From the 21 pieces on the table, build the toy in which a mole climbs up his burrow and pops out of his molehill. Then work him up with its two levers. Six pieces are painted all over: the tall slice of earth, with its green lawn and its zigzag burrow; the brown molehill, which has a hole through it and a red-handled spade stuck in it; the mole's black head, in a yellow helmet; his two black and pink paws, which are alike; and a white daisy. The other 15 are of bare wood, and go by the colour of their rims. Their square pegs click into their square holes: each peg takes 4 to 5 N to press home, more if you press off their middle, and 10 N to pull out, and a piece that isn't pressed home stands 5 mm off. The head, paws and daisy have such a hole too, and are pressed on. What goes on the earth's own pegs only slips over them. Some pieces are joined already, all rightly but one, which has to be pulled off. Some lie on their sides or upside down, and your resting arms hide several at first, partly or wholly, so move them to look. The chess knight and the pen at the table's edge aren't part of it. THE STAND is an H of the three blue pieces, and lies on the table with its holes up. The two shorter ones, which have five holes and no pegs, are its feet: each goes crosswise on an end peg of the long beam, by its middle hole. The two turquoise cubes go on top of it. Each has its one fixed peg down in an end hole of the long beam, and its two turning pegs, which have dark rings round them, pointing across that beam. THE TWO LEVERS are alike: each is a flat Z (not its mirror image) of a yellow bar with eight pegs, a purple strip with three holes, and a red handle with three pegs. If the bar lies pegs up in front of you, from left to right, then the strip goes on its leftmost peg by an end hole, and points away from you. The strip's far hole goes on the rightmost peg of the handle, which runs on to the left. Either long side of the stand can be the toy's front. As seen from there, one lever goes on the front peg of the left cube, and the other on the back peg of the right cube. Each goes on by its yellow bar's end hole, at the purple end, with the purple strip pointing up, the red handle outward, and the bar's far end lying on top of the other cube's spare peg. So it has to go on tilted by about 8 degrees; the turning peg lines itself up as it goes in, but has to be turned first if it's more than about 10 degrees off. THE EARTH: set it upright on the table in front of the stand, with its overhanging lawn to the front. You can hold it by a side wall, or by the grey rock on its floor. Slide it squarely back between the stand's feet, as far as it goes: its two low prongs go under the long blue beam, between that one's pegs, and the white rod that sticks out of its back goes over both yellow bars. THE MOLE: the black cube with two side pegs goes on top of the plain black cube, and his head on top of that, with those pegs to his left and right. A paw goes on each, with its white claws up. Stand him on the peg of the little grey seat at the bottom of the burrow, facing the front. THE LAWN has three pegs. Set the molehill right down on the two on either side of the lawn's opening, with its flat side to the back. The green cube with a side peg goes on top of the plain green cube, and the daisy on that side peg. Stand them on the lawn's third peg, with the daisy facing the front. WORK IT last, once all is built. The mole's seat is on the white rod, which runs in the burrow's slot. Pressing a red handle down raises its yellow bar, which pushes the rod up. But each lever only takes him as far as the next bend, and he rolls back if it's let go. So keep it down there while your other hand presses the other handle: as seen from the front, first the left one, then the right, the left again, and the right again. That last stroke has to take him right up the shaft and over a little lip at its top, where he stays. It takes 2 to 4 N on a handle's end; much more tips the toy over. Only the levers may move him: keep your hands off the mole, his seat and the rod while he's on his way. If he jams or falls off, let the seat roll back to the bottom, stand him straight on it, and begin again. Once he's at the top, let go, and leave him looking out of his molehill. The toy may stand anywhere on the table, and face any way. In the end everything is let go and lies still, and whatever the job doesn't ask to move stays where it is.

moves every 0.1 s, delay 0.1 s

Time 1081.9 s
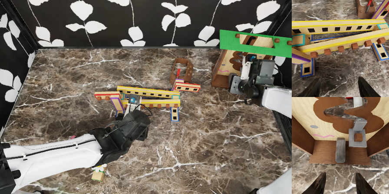C558 R592661362514572568598500480049 L489660322521566572597497475062

L456512482488516510500
L456514480487516510500
L456515479486517511500
L457515477485518511500
